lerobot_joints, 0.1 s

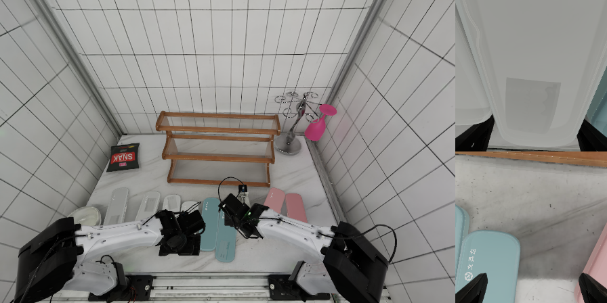R joints 51 83 45 -32 22 45, 238 -119 53, 49 0 -87, 1 -100 1, 93. L joints -59 87 45 -49 2 -59, 115 108 13, -3 0 -100, 0 -100 0, 93. Camera -56 -59 791, 65 0 -76, -1 -100 0
{"right_j1.pos": 50.8, "right_j2.pos": 82.6, "right_j3.pos": 44.6, "right_j4.pos": -31.8, "right_j5.pos": 21.7, "right_j6.pos": 45.4, "right_grip.pos": 100, "left_j1.pos": -58.7, "left_j2.pos": 87.2, "left_j3.pos": 45.2, "left_j4.pos": -48.8, "left_j5.pos": 1.7, "left_j6.pos": -58.6, "left_grip.pos": 100}

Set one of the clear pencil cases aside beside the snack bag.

{"right_j1.pos": 50.8, "right_j2.pos": 82.6, "right_j3.pos": 44.6, "right_j4.pos": -31.8, "right_j5.pos": 21.7, "right_j6.pos": 45.4, "right_grip.pos": 100, "left_j1.pos": -57.2, "left_j2.pos": 88.8, "left_j3.pos": 46.2, "left_j4.pos": -47.8, "left_j5.pos": 0.2, "left_j6.pos": -55.6, "left_grip.pos": 100}
